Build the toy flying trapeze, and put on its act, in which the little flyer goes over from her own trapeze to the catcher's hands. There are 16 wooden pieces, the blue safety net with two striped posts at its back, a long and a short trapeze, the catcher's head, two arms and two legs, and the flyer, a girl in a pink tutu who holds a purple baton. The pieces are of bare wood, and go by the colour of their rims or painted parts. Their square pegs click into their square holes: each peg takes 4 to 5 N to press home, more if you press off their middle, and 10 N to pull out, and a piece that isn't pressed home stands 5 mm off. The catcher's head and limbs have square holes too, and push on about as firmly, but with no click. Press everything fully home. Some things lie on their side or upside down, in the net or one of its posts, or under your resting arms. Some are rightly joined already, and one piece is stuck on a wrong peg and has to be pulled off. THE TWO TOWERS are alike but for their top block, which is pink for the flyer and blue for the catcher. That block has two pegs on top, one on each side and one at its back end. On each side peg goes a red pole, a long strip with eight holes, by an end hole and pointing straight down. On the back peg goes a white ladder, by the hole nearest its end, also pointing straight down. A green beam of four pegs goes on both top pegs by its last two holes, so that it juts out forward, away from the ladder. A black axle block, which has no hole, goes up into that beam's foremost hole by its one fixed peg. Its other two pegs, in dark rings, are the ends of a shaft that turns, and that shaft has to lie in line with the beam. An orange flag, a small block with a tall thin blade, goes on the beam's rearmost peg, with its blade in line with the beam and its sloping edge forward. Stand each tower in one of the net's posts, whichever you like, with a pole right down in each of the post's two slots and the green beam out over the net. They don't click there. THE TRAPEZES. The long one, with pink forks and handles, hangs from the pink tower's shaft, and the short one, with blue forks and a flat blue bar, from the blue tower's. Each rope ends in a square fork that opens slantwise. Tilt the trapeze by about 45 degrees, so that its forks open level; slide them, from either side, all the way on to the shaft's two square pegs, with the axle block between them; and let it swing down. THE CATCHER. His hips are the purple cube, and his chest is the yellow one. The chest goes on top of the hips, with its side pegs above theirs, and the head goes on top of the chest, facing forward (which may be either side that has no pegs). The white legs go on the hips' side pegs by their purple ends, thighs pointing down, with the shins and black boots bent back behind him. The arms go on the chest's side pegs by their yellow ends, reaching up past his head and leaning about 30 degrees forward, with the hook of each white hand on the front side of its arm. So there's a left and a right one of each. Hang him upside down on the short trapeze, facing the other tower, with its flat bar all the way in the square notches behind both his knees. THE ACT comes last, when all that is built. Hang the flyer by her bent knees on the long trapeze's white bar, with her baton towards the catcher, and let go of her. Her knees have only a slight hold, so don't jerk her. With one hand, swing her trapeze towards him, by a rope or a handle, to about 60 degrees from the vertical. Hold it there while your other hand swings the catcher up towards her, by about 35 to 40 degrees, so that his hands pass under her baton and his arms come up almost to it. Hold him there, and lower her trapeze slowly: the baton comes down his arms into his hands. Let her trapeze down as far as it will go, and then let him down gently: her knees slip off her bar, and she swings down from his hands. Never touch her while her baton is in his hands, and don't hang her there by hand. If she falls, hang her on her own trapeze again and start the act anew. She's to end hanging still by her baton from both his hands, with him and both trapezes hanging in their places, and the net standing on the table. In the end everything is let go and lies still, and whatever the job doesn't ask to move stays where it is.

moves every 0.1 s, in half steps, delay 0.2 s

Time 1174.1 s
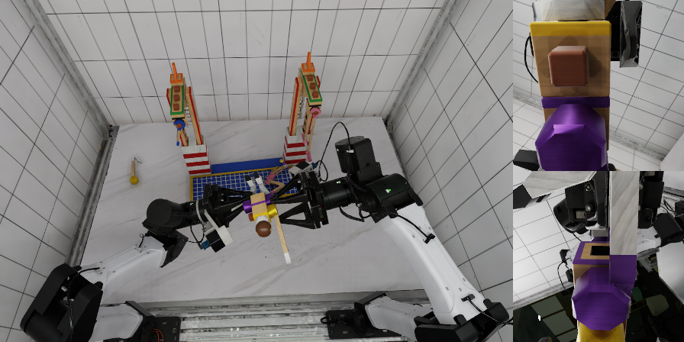C557 R510643316404523482527592473062 L498653329596474513529592473011

R499502505 L501504497
R499502505 L500504500
R499502505 L500504500
R499502505
R499502505
R499500505
R499498503
R499498503
R499498503
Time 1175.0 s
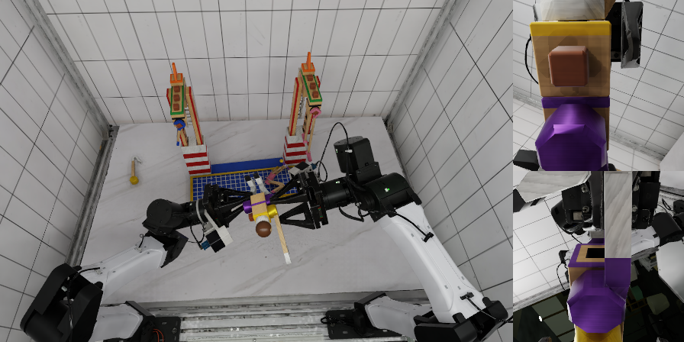C557 R509644316405524481528592473062 L498653328596474512529592473011

R499498503
R499498503
R499498503
R499498503
R496498500
R493500500
R487502498
R483502499
R480504498
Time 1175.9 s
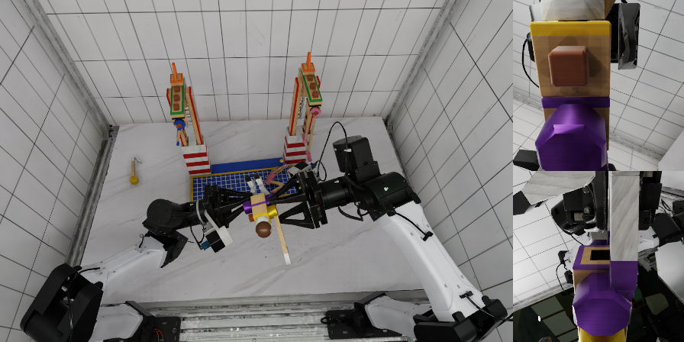C557 R509644316405524481529592473062 L498653329596474512528592473011

R480508498
R488506500
R488502500
R487500498
R490502495
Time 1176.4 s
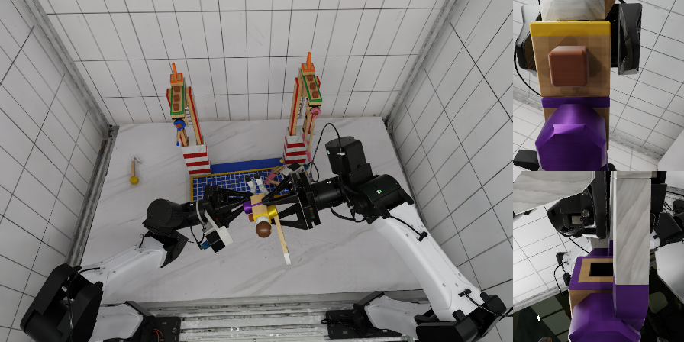C557 R505645316405524481529592473062 L498653329596474512528592473011

R491502496
R491502496
R492502495
R497502495
hold
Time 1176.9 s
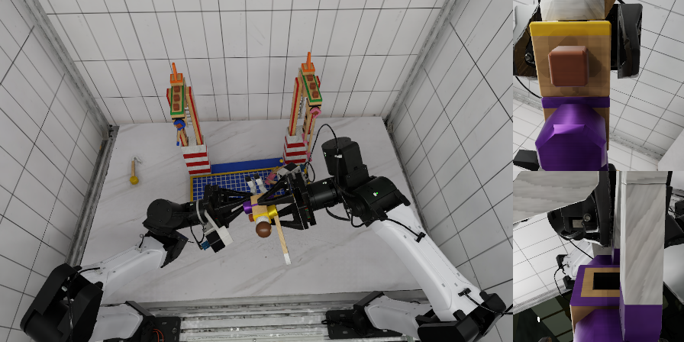C557 R503645316405525481529592473062 L498653329596474512528592473011

hold
hold
R502502496
hold
hold
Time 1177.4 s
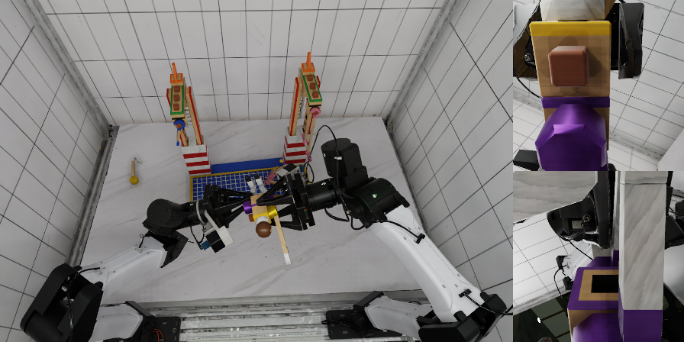C557 R503645316405524481529592473062 L498653329596474512528592473011

hold
hold
hold
hold
R500498500499500503460
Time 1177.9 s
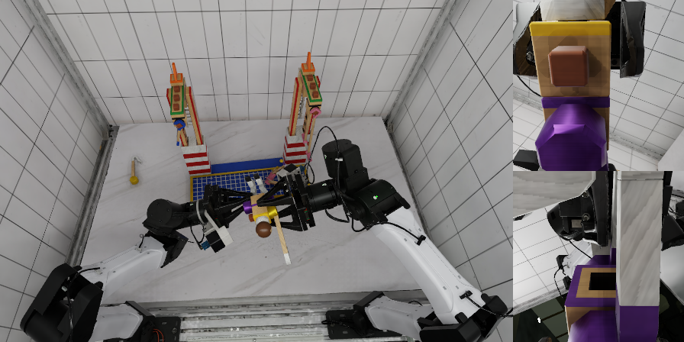C557 R503645316405524482528592473062 L498653329596474512528592473011

R500498500499500503460
R500498500501500502460
R500498500500500500470
R500498500500500500470
R500498500500500500470
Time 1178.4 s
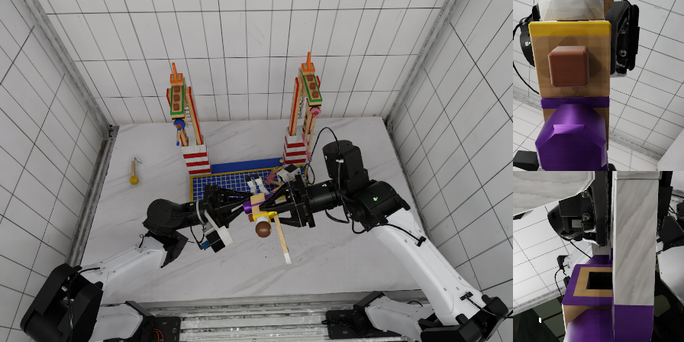C557 R503645316404523482528592473031 L498653329596474513528592472011

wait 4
L500498500498500501523
L500498500498500501523
L500498500498500501518
R499496498
R499496498
R499496498
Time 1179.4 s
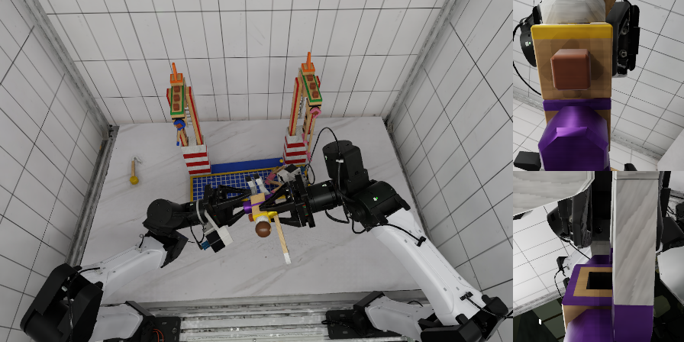C557 R503646316405524482528592472031 L498653329596474513528592472032

R499496498 L487502498
R499496498 L472508496
R499496498 L462512495
R499496498 L461516493
R500496500 L469514491
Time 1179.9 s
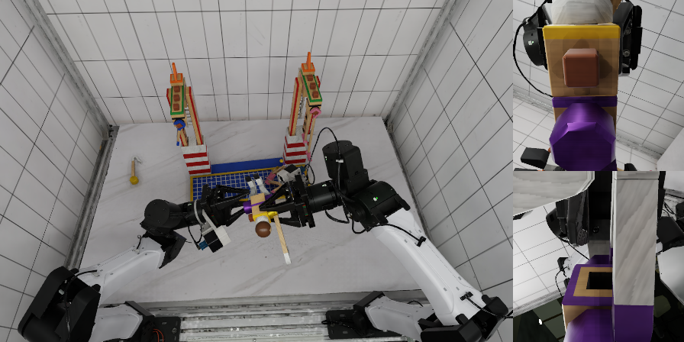C557 R503646316405524482528592472031 L495653329596474514529592472032

R500496500 L475510490
R500496500 L479508489
R500496500 L479508489
R500496500 L480508491
R500496500 L479510492
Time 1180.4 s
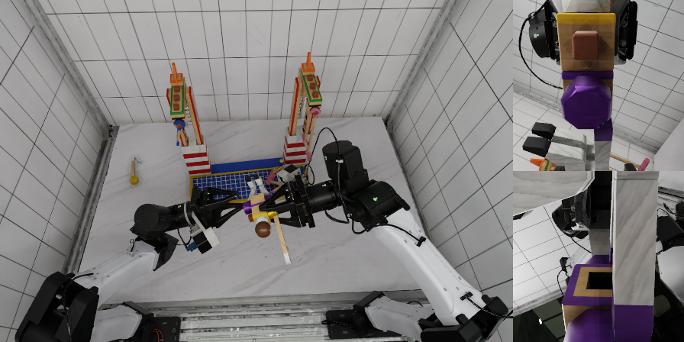C557 R503646316405524482528592472031 L490655328596474514529591471032

R500496500 L484510493
R500496500 L489508493
R500496500 L494506494
R500496500 L495506496
L496506498
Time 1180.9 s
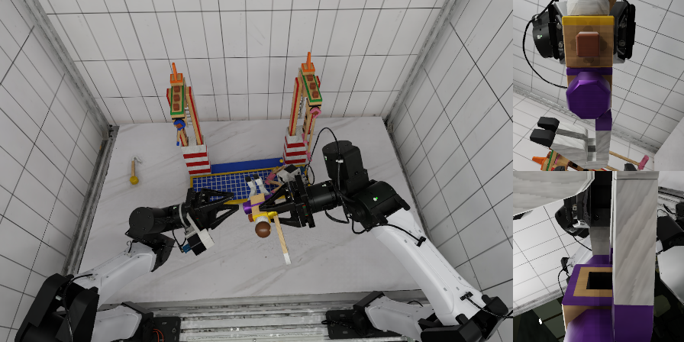C557 R503645316405524482528592472031 L488655327596474513529591472032

L496508498
L496508498
L496508498
L495508499
L496508498
L496508498
L496508498
L496508498
L496508498
L496506500
L497502499
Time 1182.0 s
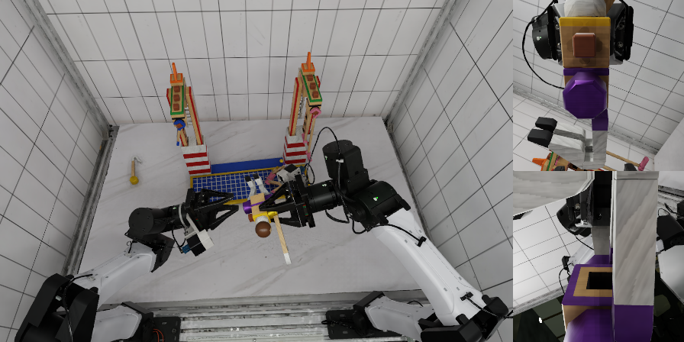C557 R503645316405524482528592472031 L488656327596474513528592471032

hold
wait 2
L488508500
L476514498499500503500
L461532505487498506500
L456544508476498507500
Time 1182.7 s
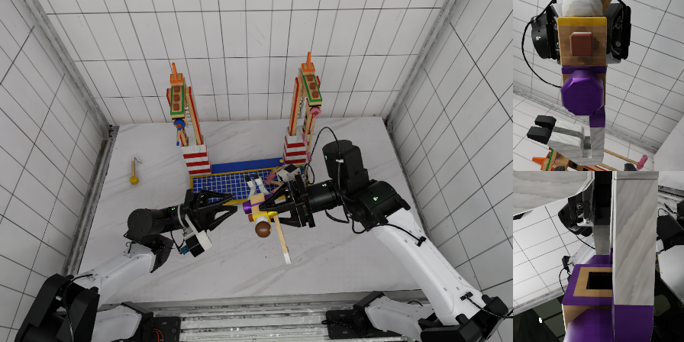C557 R503645316405524482528592472031 L486657327596475513528592472032

R504500502505500501490 L449550517466498506500
R507502503510500501490 L445552524459496506500
R507502503510500501490 L459536518467498504500
R510504505520500502490 L461534524463494501500
R515506509533500504490 L457534533458492500500
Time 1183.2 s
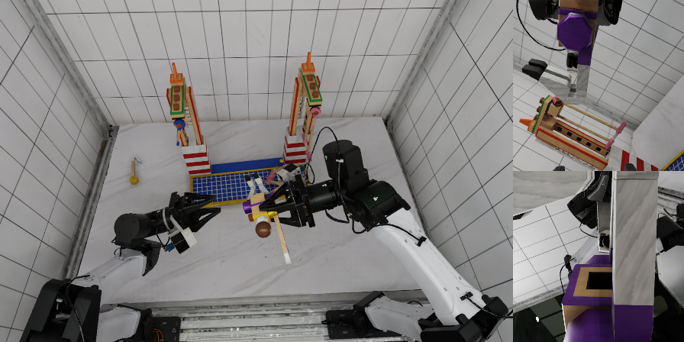C557 R503645316404524482527593477031 L474665332595482524528586456032

R519508512544502503490 L444532551451484497500
R519512512550502502490 L442528559447482495500
R519516512553502503490 L445524564445480491500
R518520515557502501490 L446516568446478488500
R517524520557502501490 L444506577449476486500
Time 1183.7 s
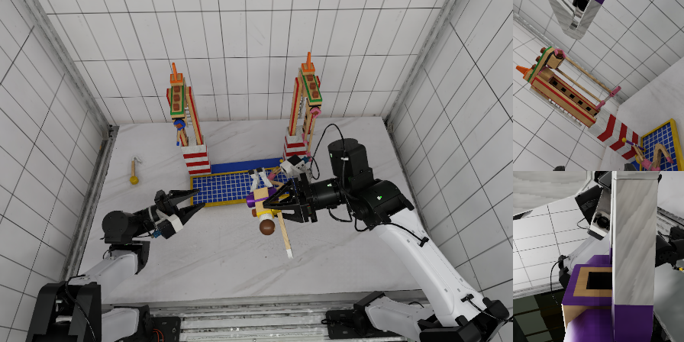C557 R505645318404524487524597499031 L463669340591487539535573441032

R514522522558502500490 L442502582451474485500
R515522524561504500490 L440504586452472483505
R515520524563504499490 L438508587450470484505
R513518525563504499490 L437510585449468482500
R512516528563502499490 L437508585451468481500
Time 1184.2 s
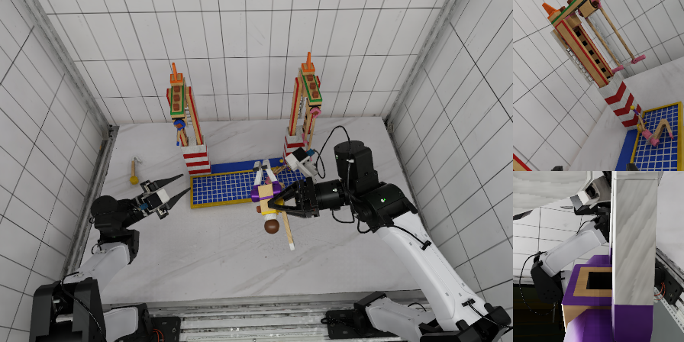C557 R508648321403525494522592531031 L452669353583492555551551431036

R512518528563502499490 L436512584451466481500
R513518529562504497490 L436518584451466481500
R512518528563504496490 L436518579452466483500
R512514528563504496490 L436520576452468483500
R512512528563502496490 L436524572452468483500
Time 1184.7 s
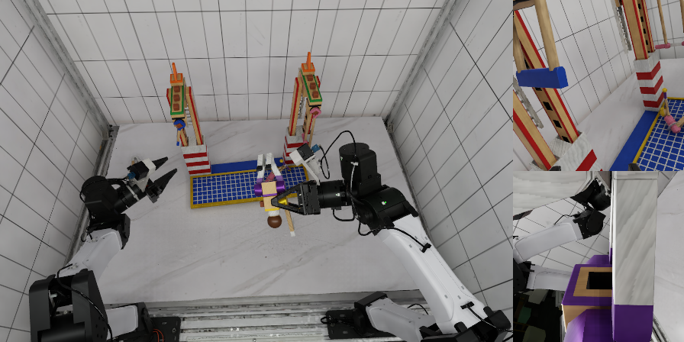C557 R510650326403525503521574564031 L439670368568503573571524433036

R513514529563502496490 L437526569452466483500
R513512529563502496490 L438530564453466484505
R512514528562504495490 L439532561451466485505
R511512529562504495490 L438536556451468485500
R512510528562504495490 L439538554451468485500
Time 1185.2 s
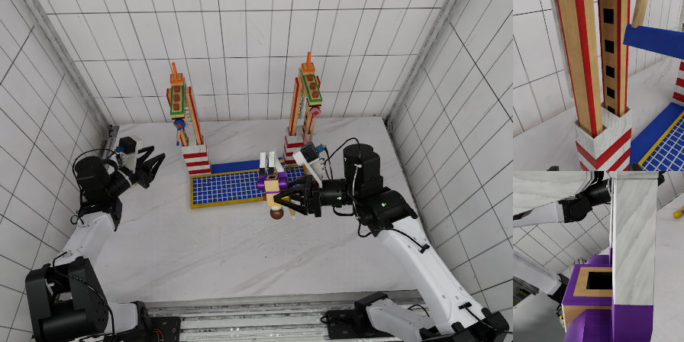C557 R511651330403524509521549585031 L429672379555517582583501444041

R513510529562504495490 L441542545452468487500
R513510529561504493490 L443544542451468488500
R512508528561504493490 L445546536452468490500
R512508528561504493490 L445548533452466490500
R512510528561506493490 L448552527450466491500
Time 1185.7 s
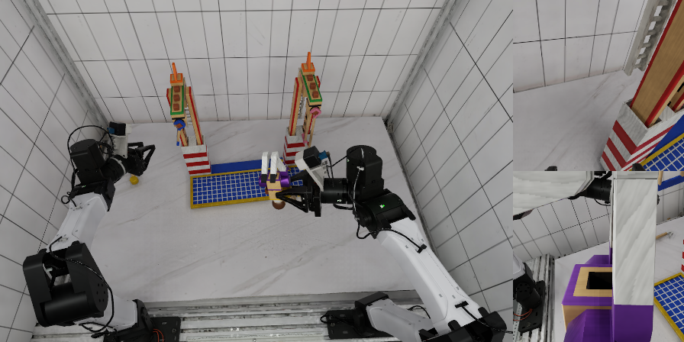C557 R512653335404522517520512597031 L417678388539538584592480467041

R511508526561506493490 L449554524450466491500
R511506526561506493490 L450554519451468493505
R513504525561506493490 L452554513452468494505
R514504527560506491490 L453556508450468495500
R513504525560508491490 L454558505449468496500
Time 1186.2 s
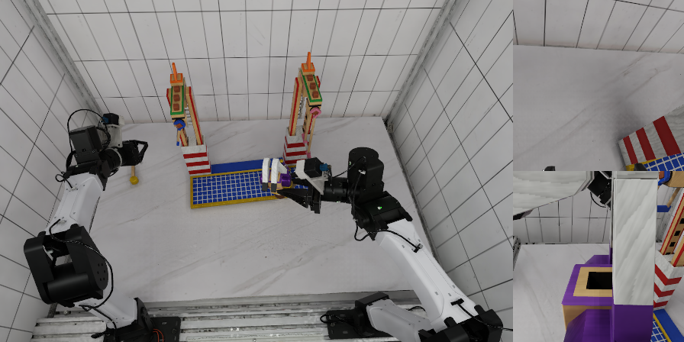C557 R513654338404518522518480596031 L410685393527557577595469490045

R513504525560508491490 L455558499450468498500
R513508525558508491490 L457562496448468499500
R513506525558508491490 L460562489448468499500
R512504523558508491490 L461562486447468502500
R512506523558508491490 L465564481448468503505
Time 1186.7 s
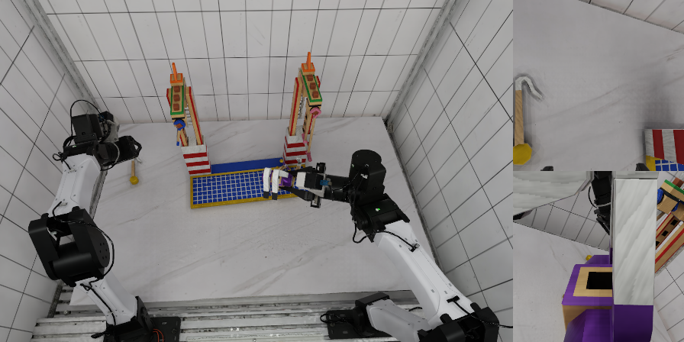C557 R515654342405514527516446583031 L402692395514577563593469518045

R512508523558510491490 L468564478447468505505
R512510523557510489490 L468564475448466506500
R512510523557510489490 L468564475447466509500
R512508523555510490490 L471568471448466511500
R512510523555510490490 L473570472449466512500
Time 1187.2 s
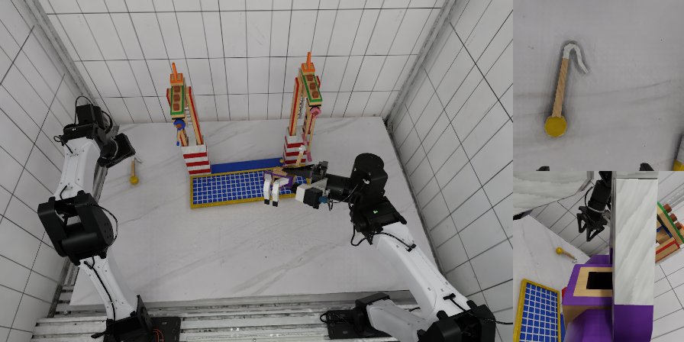C557 R516654344405508531512417555031 L393701394499592539586481547049

R511512522553512491490 L476574472453464515500
R510514520550512490490 L478572476457464514500
R509512518538512493490 L485556476466472514500
R508510516534512494490 L496548479474478511500
R508512516527512495490 L506542480481482511500
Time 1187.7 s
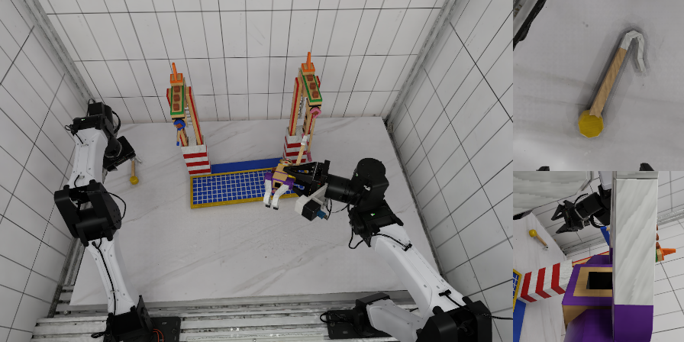C557 R516654345406502533507404525031 L388712392487598517575498566049

R508514516525512494490 L512538488487486510500
R508516516518512496490 L514542492488488507500
R508516516512512497490 L510534494490492506500
R507518515511512498490 L507528493491494505500
R507520515511512498490 L510532489491498505500
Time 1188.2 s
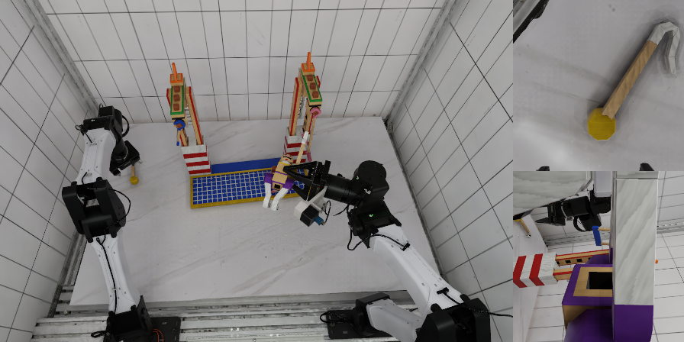C557 R516653346406499533504400509031 L389715391483598512568503573049

R506520513512512497490 L515534486490500504500
R506518513509512499490 L517524490491502505500
R505518511509512499490 L512506497496502505500
R505518511506512499490 L507498500
R505518511503510501490 L502498496
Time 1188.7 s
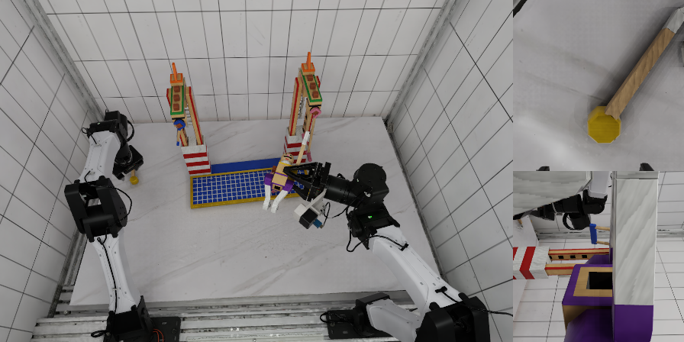C557 R516654346406497534503400498031 L391719390483598509567505574049

R504516510498510501490 L502498496
R504518510496510500490 L501498495496502505500
R505518511494510501490 L502498496496502505500
R504518510494510501490 L501498495496502505500
R504518510492510502490 L502498496
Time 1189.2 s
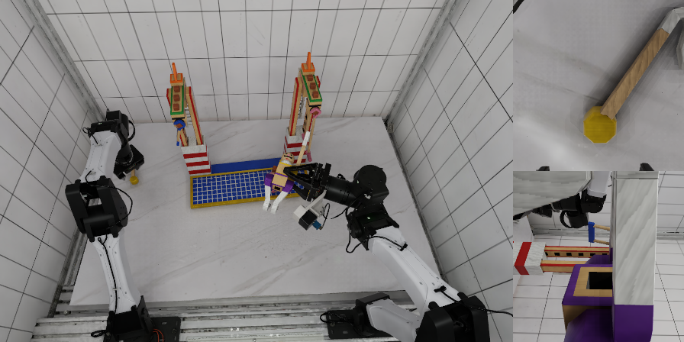C557 R517654346406496534502400495031 L391719390483598509567505574049

R504518510492510502490 L504498495
R504516510492510502490 L504498495
R504516510492508502490 L504498495
R504516510492508502490 L504498495496502505500
R504516510492508502490 L504498495496502505500
R504518510491508501490 L504498495
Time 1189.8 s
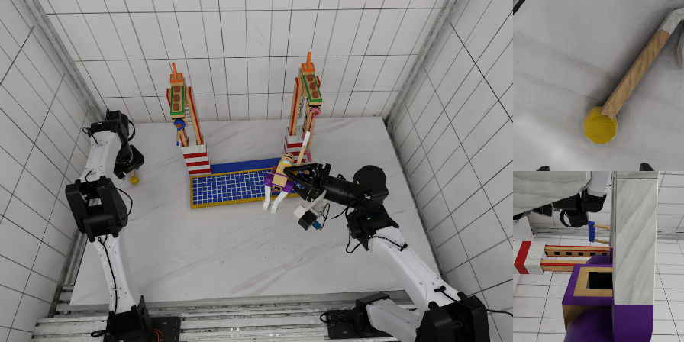C557 R517654346406496535502400494031 L391719390482598509567506574049

R504518510491508501490 L504498495
R504516510491508501490 L501498495
R502514508491508501490 L502498496
R502514508491508501490 L502498496
R502514508491508501490 L502498496
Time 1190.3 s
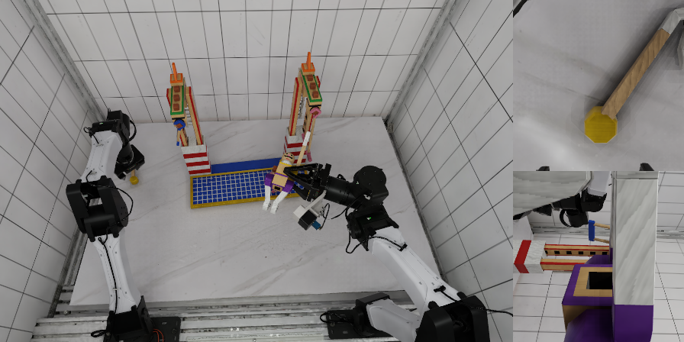C557 R517654346407496535502400495031 L391719390481598509567506574049

R501514506491506501490 L502498496
R501516506491506501490 L502498496
R501516506491506501490 L502498496
R501516506491506501490 L502498496
R501516506491506501490 L502498496
R501514506491506501490 L502498496
R501512506492504502490
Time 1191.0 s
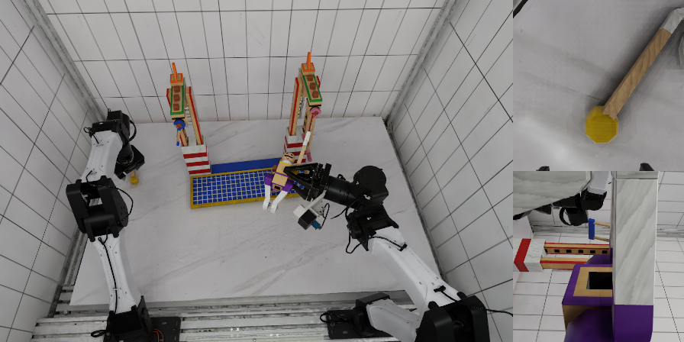C557 R517655346407496536502400495031 L391719389481598508567507574049

R502506503494504501490
R502504503
hold
hold
hold
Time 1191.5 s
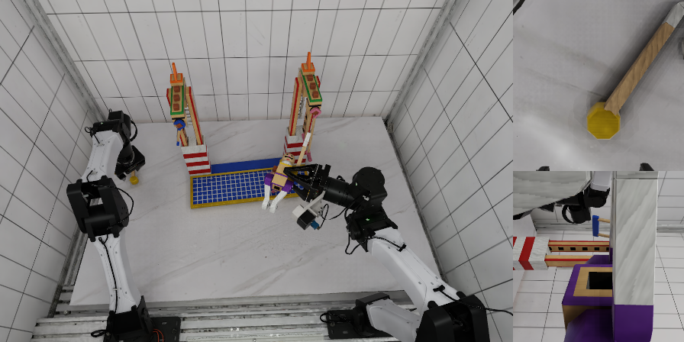C557 R517656347407497538502400497031 L391719389480598507567508573049

hold
hold
hold
hold
hold
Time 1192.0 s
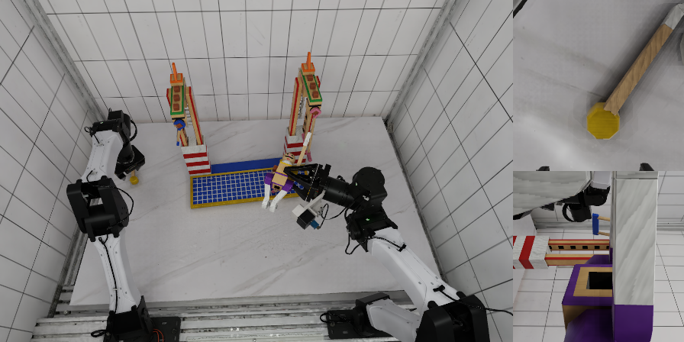C557 R517656347408497539503400498031 L391719389480598507567508573049

hold
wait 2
L499512503
L498524504
L497540507500502500500
L496554505
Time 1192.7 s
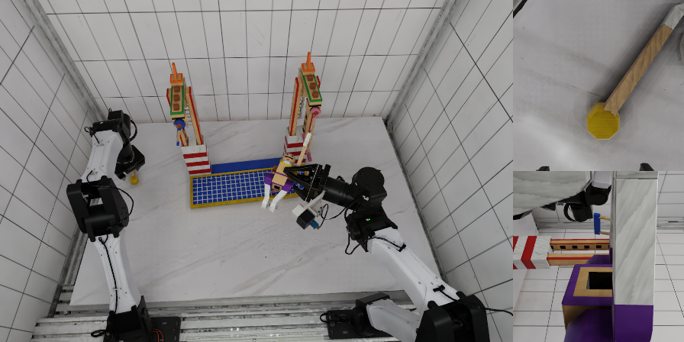C557 R517656347408497539502400499031 L391719389480598508567507574049

L497554502
L495550503
L495550503
L495546499
L495548496495502499500
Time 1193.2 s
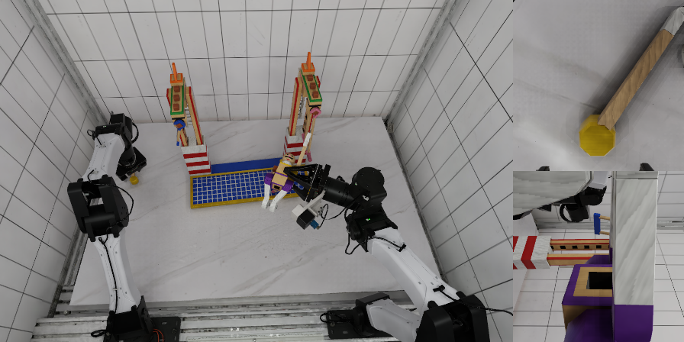C557 R517656347408497539502400499031 L391723391480597510568506573049

L495550496493502500500
L495552496493502500500
L495554496493502500500
L496554493493502500500
L496548493493502500500
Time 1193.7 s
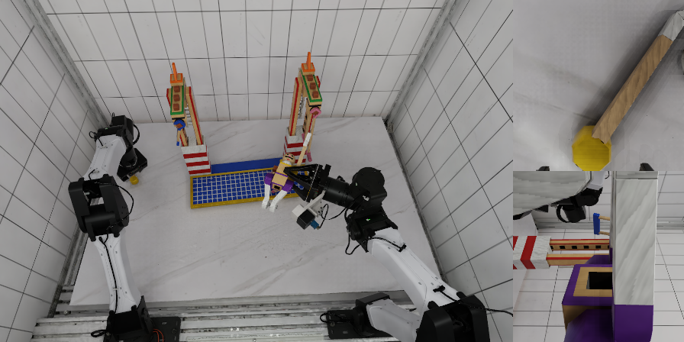C557 R517656347408497539502400499031 L391726392480597511568506573049

L495542491493502500500
L495536491495500499500
L496534490493500500500
L495534489492500498500
L496532490492500498500
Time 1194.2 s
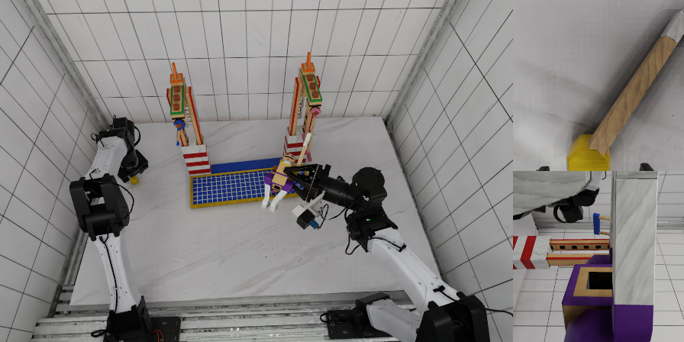C557 R517656347408497539502400499031 L391728392480597511569506573049

L496532490493500500500
L496532490493500500500
L496530490495500499500
L496530490495500499500
L496530490495500499500
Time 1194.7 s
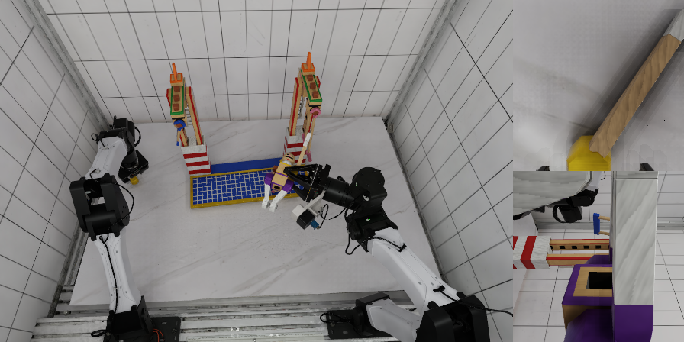C557 R517656347408497539502400499031 L391729392480597511569507573049

L496528490493500497500
L496528490493500497500
L496526490495500499500
L496524490495500499500
L496524490495500499500
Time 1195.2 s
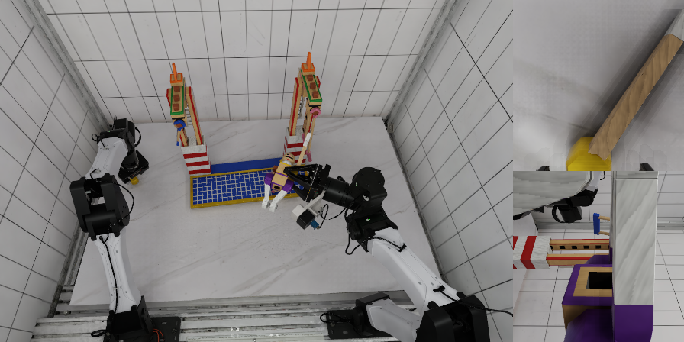C557 R517656347408497539502400499031 L391729392480597510569507572049

L496522493
L496522493
L496520493
L496522493
L496520493
L496520493
L496520493
L496520493
L496520493
L496520493
L496516493
L497510495
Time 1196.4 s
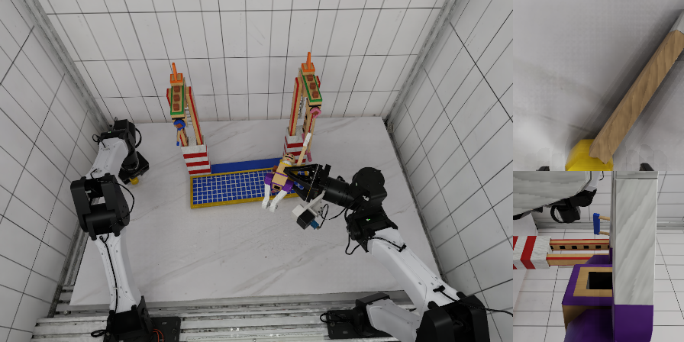C557 R517656347408497539502400499031 L391731391480598509569508572049

L496504498
hold
hold
hold
hold
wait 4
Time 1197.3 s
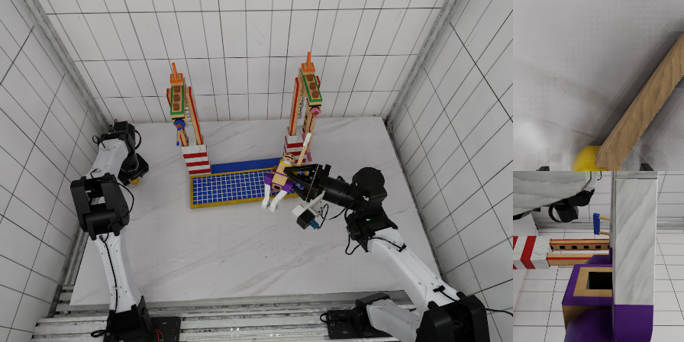C557 R517656347408497539502400499031 L390732391480598508569508572049

hold
L503500501499500498460
L503500501499500498460
L503500501500500500469
L503500501500500500474
L503500501500500500474
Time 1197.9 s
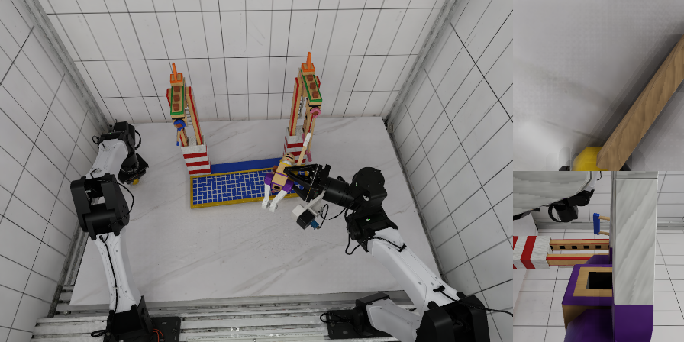C557 R517656347408497539502400499031 L390732391480598508569508572026

L503500501500500500474
L503484501
L502468499
L498428504504500500490
L492388514510500501490
L486354520522496505490
L486338516526494508490
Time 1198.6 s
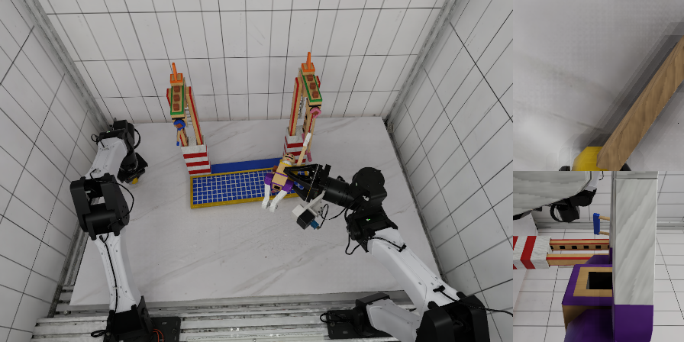C557 R517656347408497539502400499031 L390726391480598509569508572026

L491334501529490508490
L493312497535488511490
L496344493531488509490
L503336489534486510490
L511334487536484509490
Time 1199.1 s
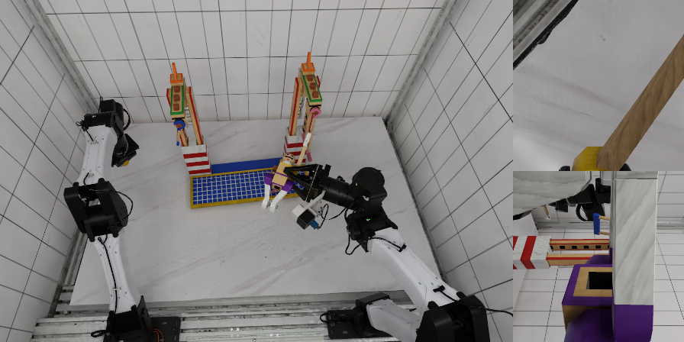C557 R517656347408497539502400499031 L388701395475594523566499575026

L519320481542482507490
L517350482536486506490
L525342475539488507490
L531336470543486504490
L536324464547486504490
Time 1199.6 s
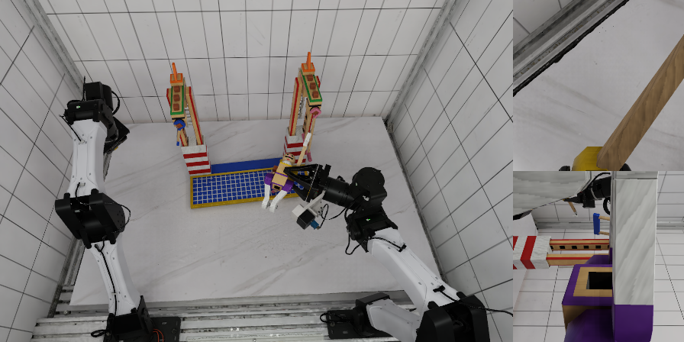C557 R517656347408497539502400499031 L389680393470588536560488579026

L530352468540488504490
L534346460543488502490
L536346452546488498490
L548338440548490494490
L538364451542492496490
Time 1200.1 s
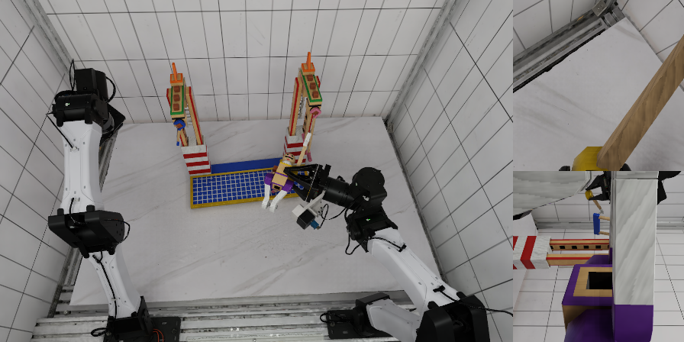C557 R517656347408497539502400499031 L396659388467579551556473578026

L539360445544492495490
L544362438546494491490
L554352427548496487490
L544376438540498489490
L544374431544498487490
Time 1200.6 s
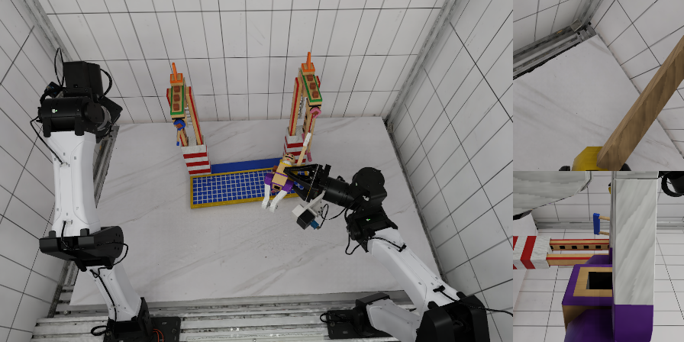C557 R517656347408497539502400499031 L405639379470569566553455571026

L549378423543500483490
L562374410548506478490
L570362399553510475490
L548390421543508478490
L552394424544512476490
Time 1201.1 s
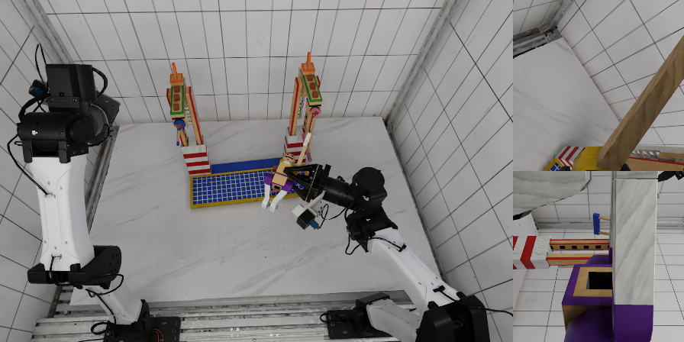C557 R517656347408497539502400499031 L415621365477555580550436558026

L559402424542518472490
L568408423541526471490
L567402417542528469490
L556406423542526472490
L561412427539528472490
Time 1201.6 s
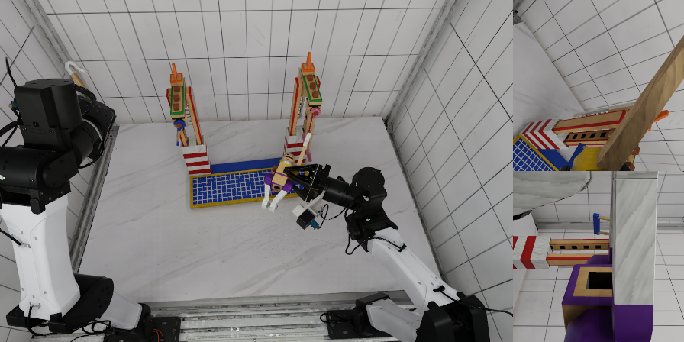C557 R517656347408497539502400499031 L425609352493543590546421541026

L563420431534532472490
L557428440531530474490
L557430437531534474490
L565432430533538473490
L555436441530534477490
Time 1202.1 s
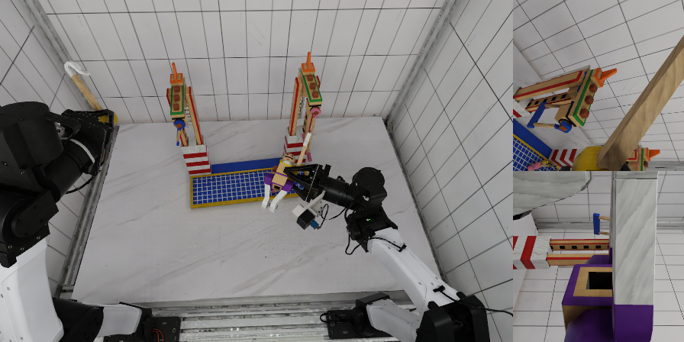C557 R517656347408497539502400499031 L435603341513533594541412525026

L560432437530538477490
L564432435531542474490
L575442435529550475490
L582444431528556473490
L584444435529558475490
